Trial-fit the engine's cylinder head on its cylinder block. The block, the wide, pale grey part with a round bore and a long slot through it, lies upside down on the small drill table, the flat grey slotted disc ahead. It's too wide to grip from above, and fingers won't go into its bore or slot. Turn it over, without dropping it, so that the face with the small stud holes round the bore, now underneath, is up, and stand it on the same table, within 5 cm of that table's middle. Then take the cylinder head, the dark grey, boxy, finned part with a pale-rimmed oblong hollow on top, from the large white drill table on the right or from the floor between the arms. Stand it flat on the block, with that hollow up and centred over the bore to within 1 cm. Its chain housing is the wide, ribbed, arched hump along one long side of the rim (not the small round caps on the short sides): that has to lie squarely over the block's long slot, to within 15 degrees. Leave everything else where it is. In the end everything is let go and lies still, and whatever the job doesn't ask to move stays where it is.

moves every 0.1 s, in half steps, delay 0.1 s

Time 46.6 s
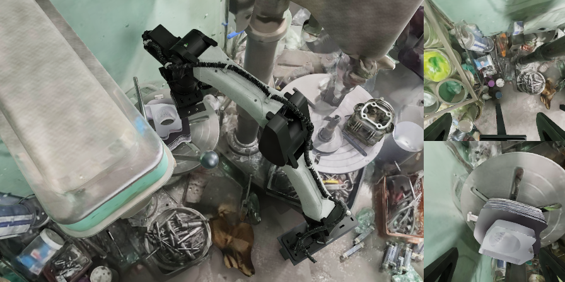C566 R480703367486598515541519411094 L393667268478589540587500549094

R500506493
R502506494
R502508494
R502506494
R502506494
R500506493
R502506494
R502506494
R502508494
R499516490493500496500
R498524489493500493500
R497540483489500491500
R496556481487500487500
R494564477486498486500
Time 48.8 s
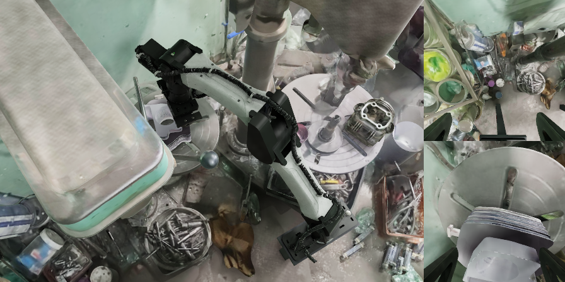C566 R479715365495600507543509410094 L393667268478589540587500549094

R479526477493500496500
R479526477494500498500
R479526477494500498500
R479526477494500498500
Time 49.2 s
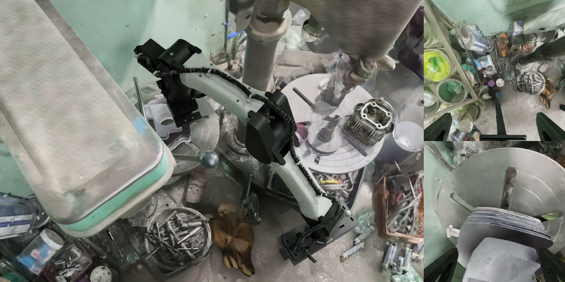C566 R479715365495600507543508410094 L393667268478589540587500549094

R479526477494500498500
R479526477494500498500
R479526477494500498500
R481526478494500498500
R481526478494500498500
R481526478494500498500
R479526477494500498500
R481526478494500498500
R479526477494500498500
R479526477494500498500
R479526477493500500500
R479526477491500499500
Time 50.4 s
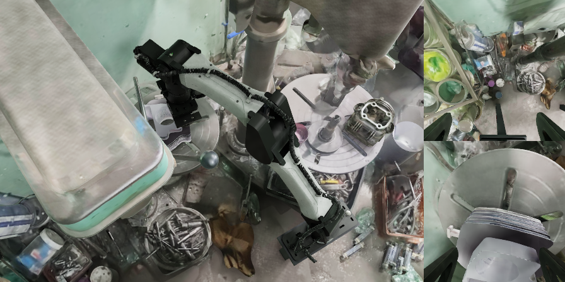C566 R479715365496600508543509410094 L393667268478589540587500549094

R479526477491500499500
R485520476491500499500
R491516474493500500500
R500510471491502499500
R508506469491502499500
R500508471491500499500
R489508473493500500500
